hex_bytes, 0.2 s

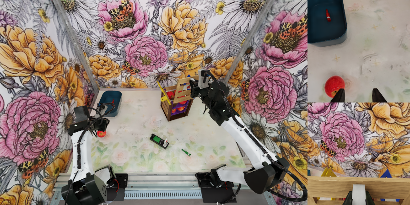R 216 469 543, -33 8 94, 94 1 33, 14. L -283 677 415, 17 75 64, 97 -1 -25, 36. Camera 879, 1 77 64, 100 -1 0

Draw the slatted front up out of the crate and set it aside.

6E27FC7238546D17FCEA58008008008008008009AE
